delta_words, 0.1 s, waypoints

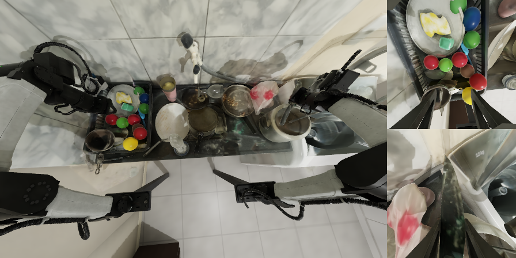R 555 486 311, 34 78 53, 84 0 -55, 41. L -375 456 215, 1 99 16, 99 0 -10, 63. Camera 666, 3 96 27, 100 -3 0

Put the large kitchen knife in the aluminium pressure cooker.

R left 20 up 10 near 70 tipaway 2 ccw 7 tipleft 1 close 41 L right 0 tipaway 0 open 1
